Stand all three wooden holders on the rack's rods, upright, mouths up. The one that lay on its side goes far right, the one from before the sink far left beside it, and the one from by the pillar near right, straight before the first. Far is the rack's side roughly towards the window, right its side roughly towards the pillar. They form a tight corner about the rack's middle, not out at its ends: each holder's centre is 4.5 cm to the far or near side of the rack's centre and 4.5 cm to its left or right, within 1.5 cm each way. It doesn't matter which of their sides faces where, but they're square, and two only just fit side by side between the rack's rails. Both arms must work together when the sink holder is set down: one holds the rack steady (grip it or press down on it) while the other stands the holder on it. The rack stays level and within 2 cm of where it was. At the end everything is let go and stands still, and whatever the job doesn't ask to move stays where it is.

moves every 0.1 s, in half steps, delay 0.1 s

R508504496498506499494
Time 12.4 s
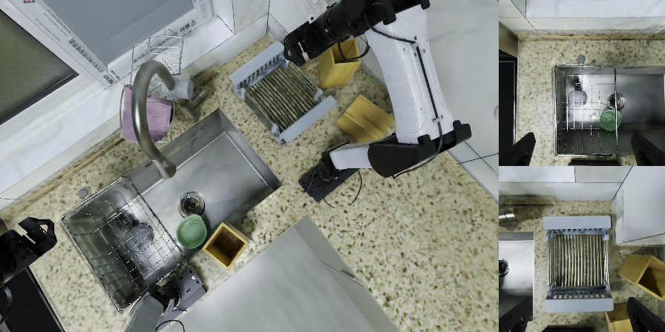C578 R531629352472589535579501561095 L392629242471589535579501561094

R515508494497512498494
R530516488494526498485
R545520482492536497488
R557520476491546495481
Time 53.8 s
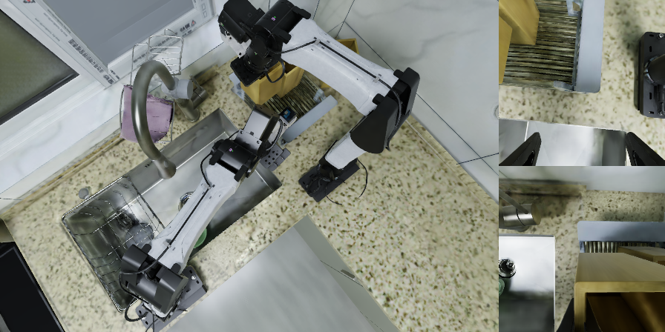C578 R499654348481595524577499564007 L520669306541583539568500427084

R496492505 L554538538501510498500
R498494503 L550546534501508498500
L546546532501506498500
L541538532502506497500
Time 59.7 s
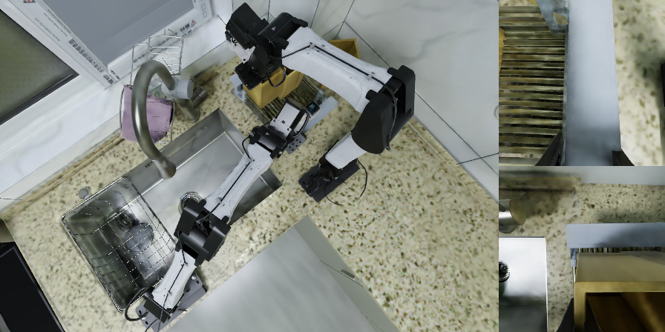C578 R501664351481595524578500563007 L539690319544581538564501423040

R506494499506498502493 L495500496
R506496499 L495500496
R504498501 L495500496
L497500498
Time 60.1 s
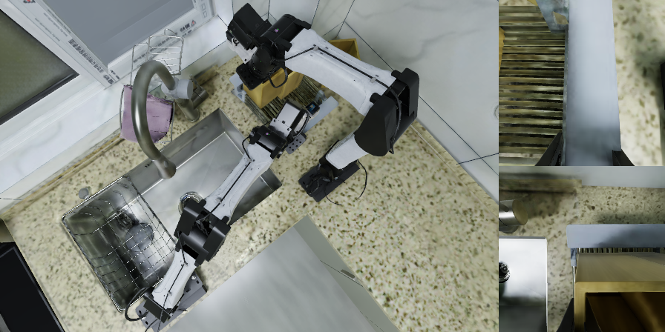C578 R502663351479594525577500564007 L539690319544581538564501423040

R503502502
R503502502
R503502502
hold
R503500502
R503500502
R503500502
hold
R504512498
R505522497
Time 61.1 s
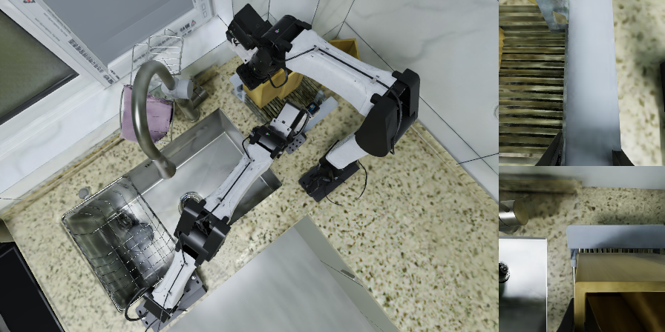C578 R502663351478594525577500564007 L539690319544581538564501423040

R506532492
R506532492501498498493
R505522497
R503518500
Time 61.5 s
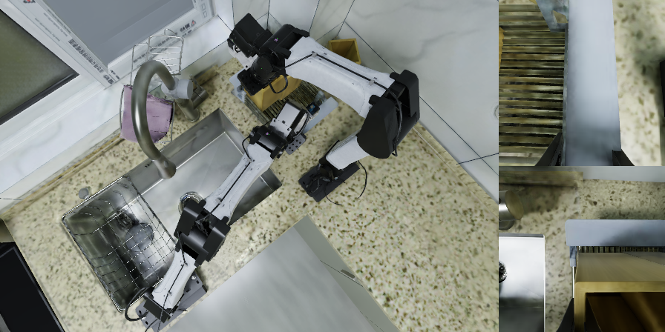C578 R502669349479595525577500564007 L539690319544582537564501423040

R500516503
R502520501
R502518501
R502516501
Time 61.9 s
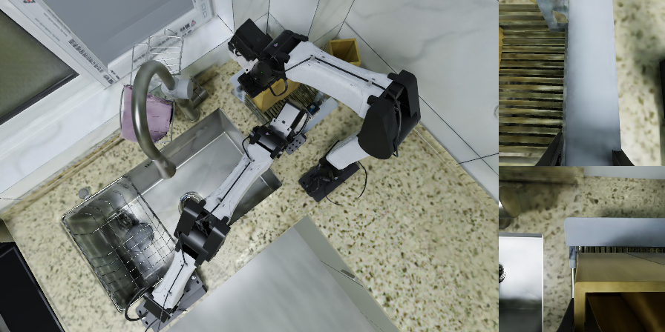C578 R502671349479594525577500564007 L539690318544582537564501423040

R503516502
R503518502
R503516502
R503510502
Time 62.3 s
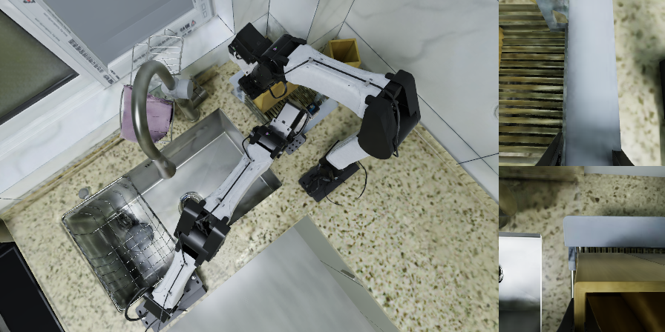C578 R502673349478594526576500564007 L539690318544582537564501423040

R503506502
R503504502
R503504502
R503504502
R503504502
R503504502
R504504501
R504504501
R504504501
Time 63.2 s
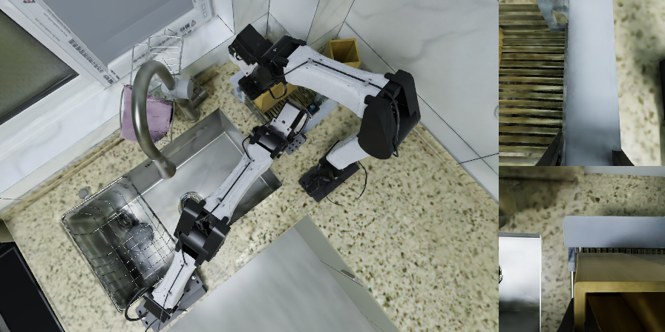C578 R502674349478594526576500565007 L539690318544582537564501423040

R503502500
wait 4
R503502500498500499523
R503502500498500499523
R501502498497502500518
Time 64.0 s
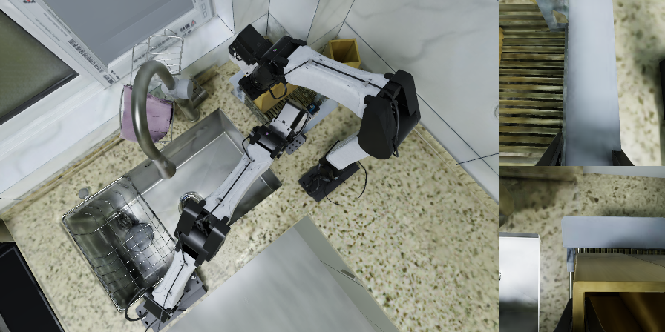C578 R503674350480594527576498565020 L539690318544582537564501423040

R488502486493500505500
R488502486493500505500
R490502487493500505500
R493484487493500505500
R493464487493500505500
R499434489496502505500
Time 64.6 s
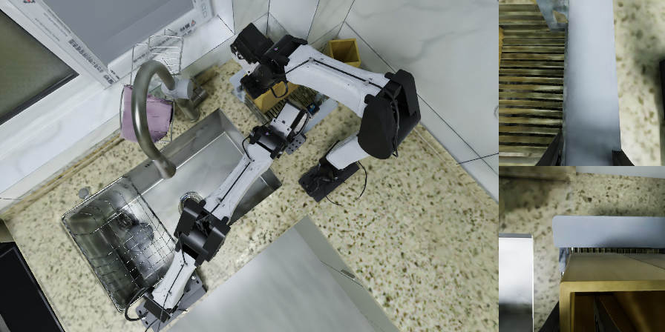C578 R504674350481594528577496564029 L539690318544582537564501423040

R502410494499502507500
R506414492499502507500
R534432502503508510500
R558450510506514512500
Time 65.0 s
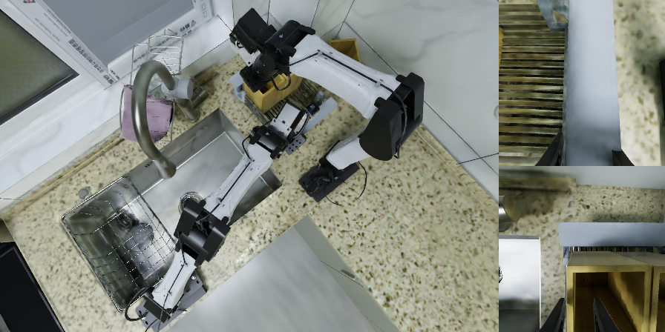C578 R505662351480593529578497563029 L539690318544582537564501423040

R575460521509520515500
R577472522512520517506 L502500501501500498531
R573484524513518516506 L502500501501500498531
R569488529516516518500 L502496507507506501519
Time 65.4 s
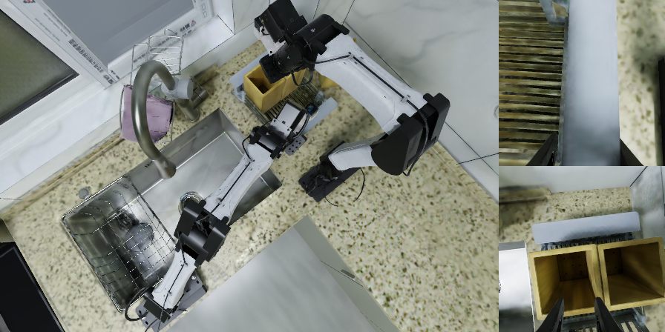C578 R521657355480591538587498550034 L538691316543584534567495426069

R565488537521516519500 L504492514513510503500
R563486540524514519500 L504492514515510504500
R559484542526514518500 L504492514515510504500
R558488543526514518500 L500482510513510503500
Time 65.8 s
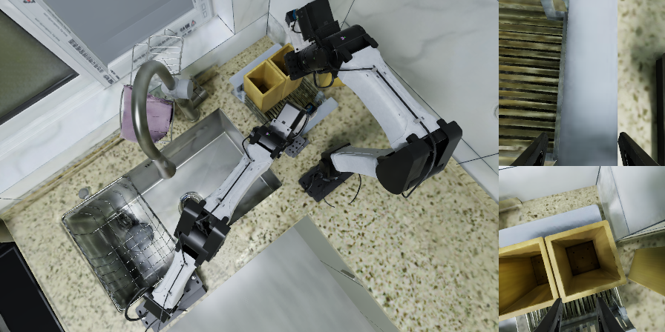C578 R535657359482586547593499537035 L538691317544583534567495425070

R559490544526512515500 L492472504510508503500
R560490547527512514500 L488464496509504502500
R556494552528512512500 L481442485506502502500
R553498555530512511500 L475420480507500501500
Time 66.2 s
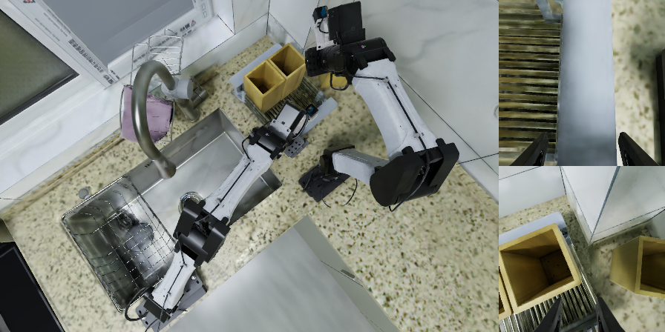C578 R549659364486581557597500524035 L537690315543583534564497424070

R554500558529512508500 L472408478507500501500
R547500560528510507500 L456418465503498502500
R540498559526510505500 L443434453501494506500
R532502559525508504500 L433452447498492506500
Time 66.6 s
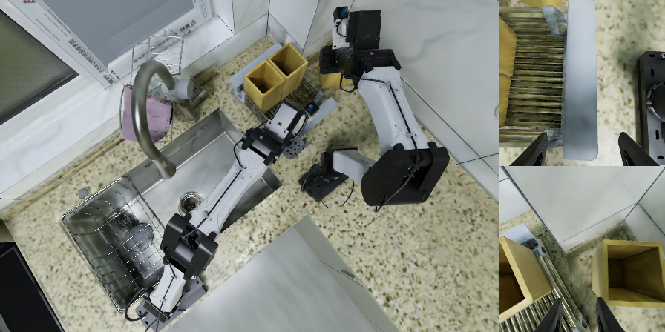C578 R560663370492576564599500512035 L534676311545582537564499424070

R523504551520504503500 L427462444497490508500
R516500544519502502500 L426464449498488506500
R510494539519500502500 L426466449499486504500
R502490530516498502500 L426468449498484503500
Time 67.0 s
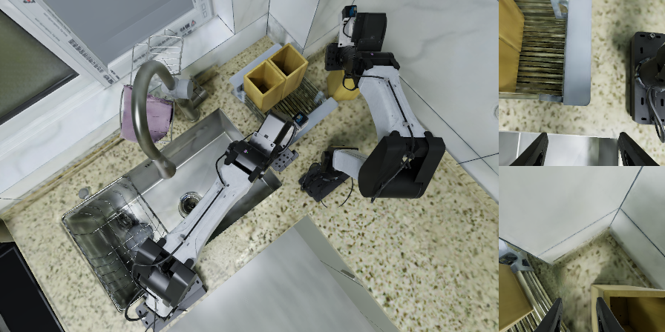C578 R565665375496573568600499507035 L523671300541584536567499426070

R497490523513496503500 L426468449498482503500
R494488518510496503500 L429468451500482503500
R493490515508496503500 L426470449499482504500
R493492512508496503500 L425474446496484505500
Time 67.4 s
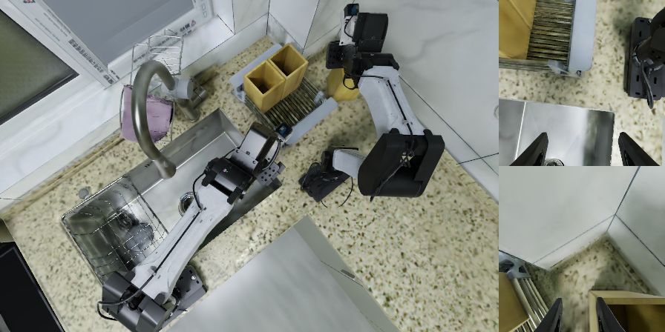C578 R566665376496571570600499506035 L513666291538584538571500430070

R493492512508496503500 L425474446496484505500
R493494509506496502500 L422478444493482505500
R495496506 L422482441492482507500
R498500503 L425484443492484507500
